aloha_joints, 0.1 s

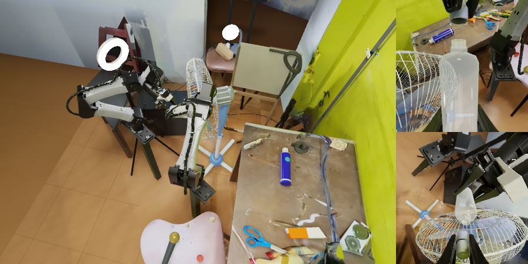R joints 29 60 85 -84 -35 -111, 122 -51 325, 8 70 -71, 46 60 65, 17. L joints -26 40 44 -44 46 44, 131 34 247, 17 -88 -45, -98 -9 -20, 37. Camera -278 -524 1127, 38 37 -85, 70 -71 0
[-0.450, 0.696, 0.771, -0.774, 0.797, 0.762, 0.40, 0.507, 1.050, 1.479, -1.470, -0.608, -1.943, 0.18]

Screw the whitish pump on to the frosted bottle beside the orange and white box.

[-0.450, 0.696, 0.771, -0.774, 0.797, 0.762, 0.00, 0.511, 1.043, 1.476, -1.455, -0.617, -1.955, 0.00]
